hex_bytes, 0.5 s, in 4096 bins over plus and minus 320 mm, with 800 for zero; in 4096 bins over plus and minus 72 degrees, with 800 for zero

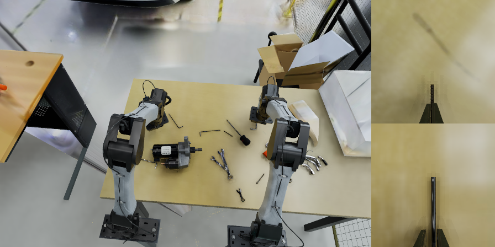R 359 899 610, 7 94 34, 98 0 -21, 13. L -132 890 573, -12 94 33, 90 -4 43, 3. Camera 918, 1 84 55, 100 -1 0

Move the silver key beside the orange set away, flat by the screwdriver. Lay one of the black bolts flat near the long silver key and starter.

81B7FF7CA80180C7FEDC87FE7FE7FB8068077FFCEE
